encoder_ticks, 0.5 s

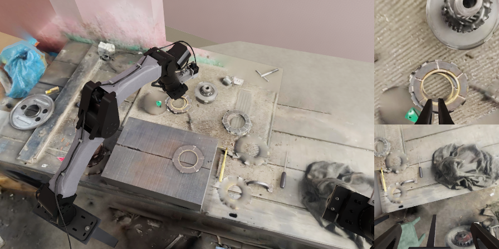R joints -14 76 99 -85 -6 -11, 273 -355 322, 48 1 -88, -1 -100 -2, 92. L joints -11 146 137 -65 2 12, 548 204 64, 27 -7 -96, -39 -92 -4, 10. Camera 8 -110 861, 47 24 -85, 45 -89 0
1887,2916,3176,1085,1976,1918,92,1927,3704,3604,1313,2067,2187,10

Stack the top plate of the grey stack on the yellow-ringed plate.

1887,2916,3176,1085,1976,1918,92,1929,3718,3585,1338,2080,2192,9
